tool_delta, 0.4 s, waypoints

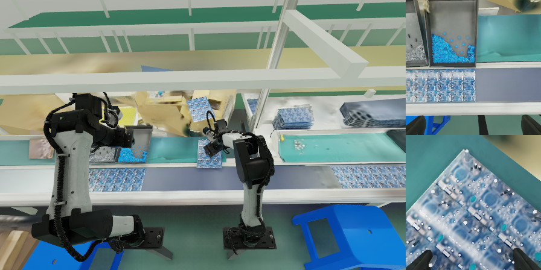R 35 772 561, -31 88 37, 77 0 64, 79. L -330 499 403, 0 89 46, 100 1 -1, 94. Camera 793, -2 76 65, 100 2 0

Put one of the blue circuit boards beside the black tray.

R525416457531500463490
